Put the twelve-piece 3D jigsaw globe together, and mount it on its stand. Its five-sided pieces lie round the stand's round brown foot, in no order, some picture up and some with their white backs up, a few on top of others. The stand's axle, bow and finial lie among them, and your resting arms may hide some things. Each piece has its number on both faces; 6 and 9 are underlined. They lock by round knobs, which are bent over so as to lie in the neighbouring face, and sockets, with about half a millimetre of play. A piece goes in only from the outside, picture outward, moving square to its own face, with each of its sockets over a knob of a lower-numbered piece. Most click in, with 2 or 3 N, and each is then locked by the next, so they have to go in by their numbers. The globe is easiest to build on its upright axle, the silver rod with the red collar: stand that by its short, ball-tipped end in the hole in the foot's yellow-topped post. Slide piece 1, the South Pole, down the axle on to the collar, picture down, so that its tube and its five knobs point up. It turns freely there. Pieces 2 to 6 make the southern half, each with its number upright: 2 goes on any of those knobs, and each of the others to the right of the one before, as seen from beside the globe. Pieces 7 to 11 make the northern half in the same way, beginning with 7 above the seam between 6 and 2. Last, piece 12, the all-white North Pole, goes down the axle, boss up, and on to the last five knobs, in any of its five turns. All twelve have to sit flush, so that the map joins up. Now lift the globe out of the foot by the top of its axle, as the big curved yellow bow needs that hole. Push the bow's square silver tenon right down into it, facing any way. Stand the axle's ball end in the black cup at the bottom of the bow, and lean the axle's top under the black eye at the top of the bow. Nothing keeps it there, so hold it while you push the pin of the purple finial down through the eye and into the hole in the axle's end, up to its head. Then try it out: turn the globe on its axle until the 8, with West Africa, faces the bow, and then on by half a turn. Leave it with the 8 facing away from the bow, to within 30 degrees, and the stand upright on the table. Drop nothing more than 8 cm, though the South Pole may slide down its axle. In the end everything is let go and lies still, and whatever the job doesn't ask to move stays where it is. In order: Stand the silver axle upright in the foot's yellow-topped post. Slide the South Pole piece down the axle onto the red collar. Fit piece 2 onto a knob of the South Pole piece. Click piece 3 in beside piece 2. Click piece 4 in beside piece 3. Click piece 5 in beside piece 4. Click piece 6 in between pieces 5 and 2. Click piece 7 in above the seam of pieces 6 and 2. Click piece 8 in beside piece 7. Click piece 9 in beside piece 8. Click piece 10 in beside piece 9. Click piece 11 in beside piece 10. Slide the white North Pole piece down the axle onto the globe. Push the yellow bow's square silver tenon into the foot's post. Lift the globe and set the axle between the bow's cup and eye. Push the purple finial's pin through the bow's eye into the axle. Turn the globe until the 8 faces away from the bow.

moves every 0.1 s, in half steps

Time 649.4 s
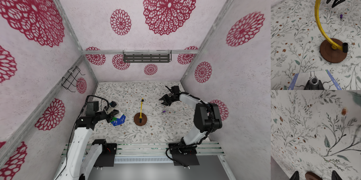C550 R562683362446580526557557441044 L467649319568557546557498418010

R548504464447528488500
R547502459445528488500
R546498451445528488500
R547494446445526488500
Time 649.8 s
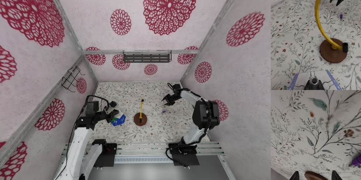C550 R568683360454588515553540425044 L467649319568557546557498418010

R546490441444526486500
R547486438442526486500
R539486438446524486500
R533488437449522487500
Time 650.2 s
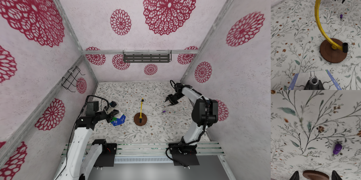C550 R576682354462593499545517412044 L467649319568557546557498418010

R522494443458516492500
R514498453466514494500
R503506463477510496500
R496512470484508499500
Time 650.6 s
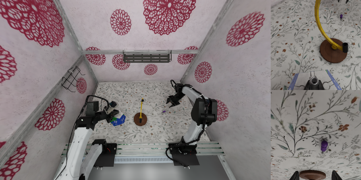C550 R578682350466593490541505409044 L467649319568557546557498418010

R493516473486506501500
R489518476488504500500
R490516481490504500500
R489516484492504500500
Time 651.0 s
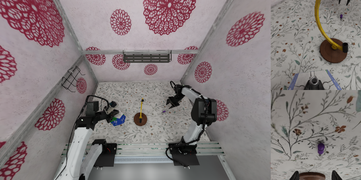C550 R578685349466593488540503408044 L467649319568557546557498418010

R486518482490502500500
R487514484490502502500
R489508486492502501500
R493506485492504501500
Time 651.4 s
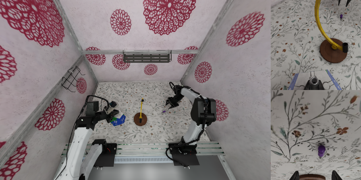C550 R577687348466593488540503408044 L467649319568557546557498418010

R493504483490504502500
R493500485490502502500
R493500485490502502500
R493498485492502501500
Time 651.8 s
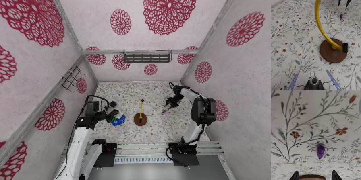C550 R577687348466593487539502408044 L467649319568557546557498418010

R493498487492502501500
R494498491
R497498493
R497498496
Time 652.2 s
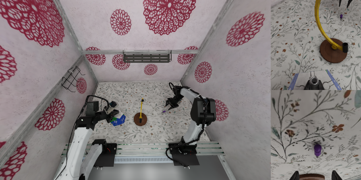C550 R576687347466593485539499408044 L467649319568557546557498418010

hold
hold
hold
hold
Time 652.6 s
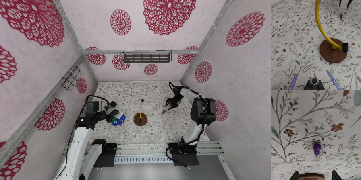C550 R576687346466593484539499408044 L467649319568557546557498418010

R491520496504498497500
R486538490507498493500
R481548487508498490500
R490532500510500490500
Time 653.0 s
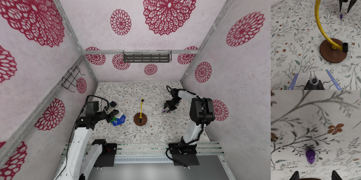C550 R573693342467592480540495409044 L467649319568557546557498418010

R499520516517502491500
R504514522517502493500
R505516513513502493500
R504510511511500494500
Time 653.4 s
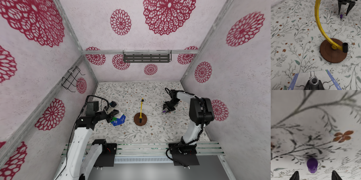C550 R572697342468593483539497408044 L467649319568557546557498418010

R502510512511500494500
R504512509511500494500
R504512509509500494500
R504512509509500494500
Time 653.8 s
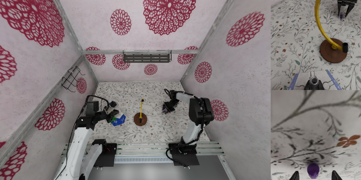C550 R571699342468593484539498408044 L467649319568557546557498418010

R504512511509500494500
R505512507507500495500
R507508507505500495500
R507506507505500495500
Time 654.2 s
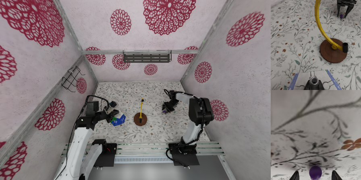C550 R570700343468594485539499408044 L467649319568557546557498418010

R507504507505500495500
R507504507505498495500
R507504505505498495500
R507504505505498495500
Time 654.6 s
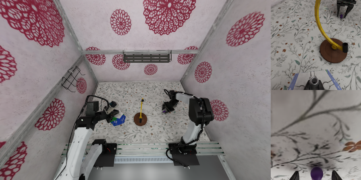C550 R571700343469594486539499408044 L467649319568557546557498418010

R505502503
hold
R503500504
R503500504504500497460
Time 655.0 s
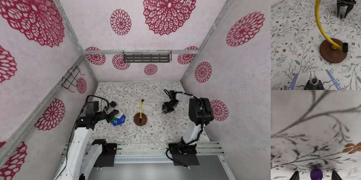C550 R571700343469594486539499408033 L467649319568557546557498418010

R503500504504500497460
R502500502502500498478
R502500502502500500488
R502500502502500500488
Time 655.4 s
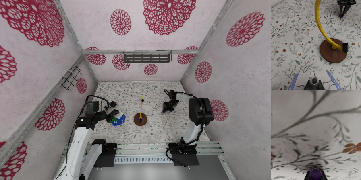C550 R571700343469594487539500408013 L467649319568557546557498418010

R502500502502500500488
hold
hold
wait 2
R502478502 L515486503499502494492
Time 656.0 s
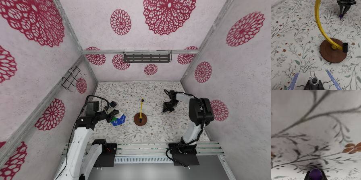C550 R571700343469594487539500408013 L467649319568557546557498418010

R500454500 L532474508498504488492
R493444497501492504490 L543462514497504482492
R485436495502486510490 L550452517496504480491
R470444489506476521490 L548440519498502478491
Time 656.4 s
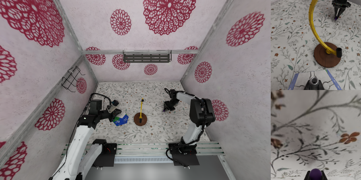C550 R571696344470595488542501409013 L473647320572555541554491417010

R457454479507466527490 L550434519500502478491
R447460475507460535490 L550434517500502476491
R440464471508456541490 L552434517498504476492
R439466469510456543490 L554434514498504476491
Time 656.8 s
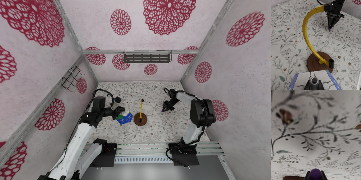C550 R567694342463592486556510418013 L480642321578551538552483416010

R439466467510456545490 L557434512497506474492
R439462469515456546490 L558432507497506474492
R438458471517458548490 L556432508497506474492
R440456471519458549490 L557438512500506478492
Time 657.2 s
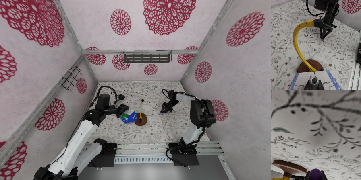C550 R561692338452586482569525431013 L488638322583546532547474416010

R438454475519460549490 L556444516502504479492
R439454477522460551490 L554452518503504481491
R441452477524462550490 L553454523503500483491
R443450476526464552490 L549460532505498485491
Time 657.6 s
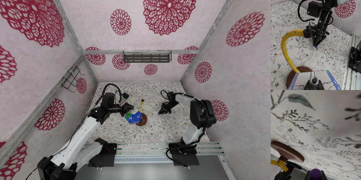C550 R555690334441578480574542448013 L496637322587542526542467415010

R443446478528464552490 L545464536510496488491
R444444482530466553490 L542470541512494490492
R444444484531466555490 L541472543515492491491
R446442482531468555490 L536470540515492491492
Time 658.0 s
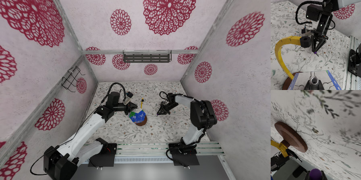C550 R549687331431569478572561466013 L503639325588542524540466415010

R446440484533470555490 L530468539515492491491
R448440481533472557490 L525468536513492492491
R450436483535474557490 L525466534515492491491
R453434486535478558490 L520462529515492491491
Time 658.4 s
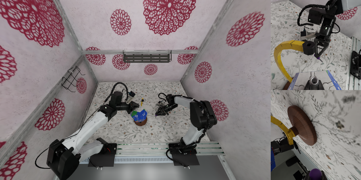C550 R545685328424560476564575483013 L505640328587542525541465416010

R455432488537480558490 L515458524515494491492
R464440493529486547490 L508456521515494491492
R466440494527488544490 L508458519513494492492
R469442496526490542490 L508458519513494493492
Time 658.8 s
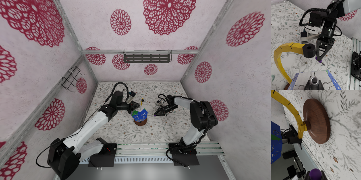C550 R541681326416549476551586501013 L506640328587541526541466415010

R470442493524490542490 L508458519513494493492
R475448497519492537490 L505462517513494493492
R475448497519494535490 L505466515513496493492
R477448496517494536490 L505468515513496493492
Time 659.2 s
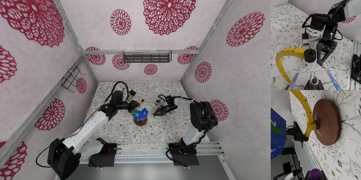C550 R539678326413544476542590511013 L507637330588539528542467415010

R477446494517494537490 L504476511511498496492
R477446494520496539490 L500496502
R479450496512498532490 L497514494
R483454497507500527490 L496520491493502503492
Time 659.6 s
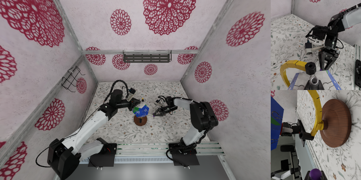C550 R538677324411538476534592519013 L508633332588535532542471414010

R484456503506500523490 L496518491493502503492
R487458505504502522490 L497518493493502503492
R489460504504502520490 L497518493493502503492
R489460504502502520490 L497516493494502503492
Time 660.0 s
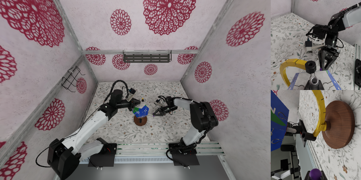C550 R537676324410536477532593520013 L508634332588535531542471414010

R489464504501502518490 L499514494
R491470504499502514490 L499512494
R494478503500502510490 L499508496
R496486503 L499508496
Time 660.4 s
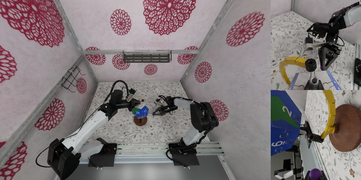C550 R536672325407530477526594521013 L507634331588537531543470415010

R498492502 L499506496
L499504496
hold
hold
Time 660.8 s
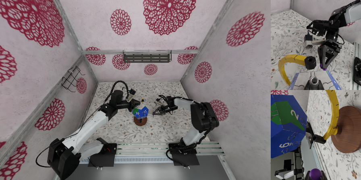C550 R536671325407529478524595521013 L507636331588537530542469415010

R500504500
R502504500
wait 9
L504502497
L505506495
L505510493
L505508495
L504504497
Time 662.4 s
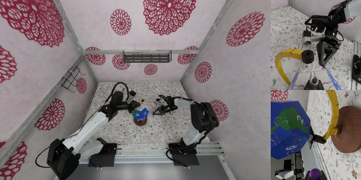C550 R536671325407529478524595521013 L507638329588539528541468415010

L502502502504496497492
L502502502506496497492
L502508502
L503512504
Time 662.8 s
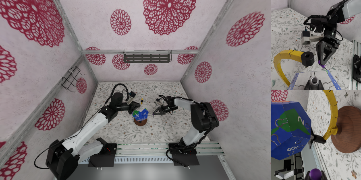C550 R536671325407529478524595521013 L507639328589537528540469414010

L503514506
L501512506
L501506506
L501504508
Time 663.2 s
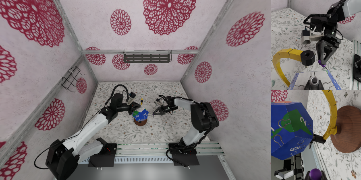C550 R536671325407529478525595521013 L507640328589536528540469414010

L501504508
L501504508
L501504508
L501504506
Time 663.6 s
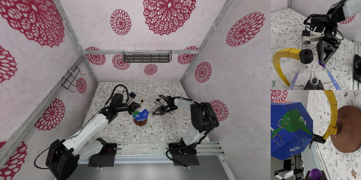C550 R536671325407529478525595521013 L508640328589536529541470414010

L501504506
L501504506
L499504504
L500504502
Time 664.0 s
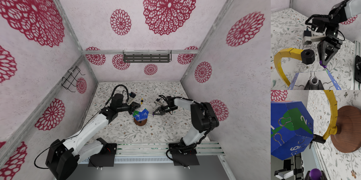C550 R536671325407529478525595521013 L508640328588536530542470415010

hold
hold
R505490473507498497490 L503504504496502503492
R508480446517496493490 L507504507495502505492
R512468424527494491490 L510504508493502507492
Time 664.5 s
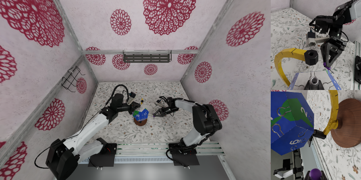C550 R537670319408532478527594523013 L508641329588537530542469415010

R509452427539492489490 L512502512492504510492
R506446432544492488490 L514504512490504512492
R502466455531494490490 L512502508494506509492
R498464476530496488490 L512502508494506511492
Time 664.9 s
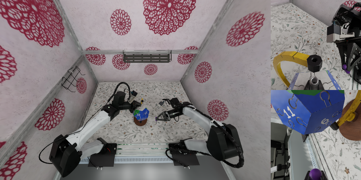C550 R538661309410540482529585545013 L509641331587541528543466417010

R493458493530500488490 L514500508494506511492
R485440509541500488490 L516502509494508513492
R479416526551502490490 L516502509492508514492
R482434536539502493490 L511500504496508511492
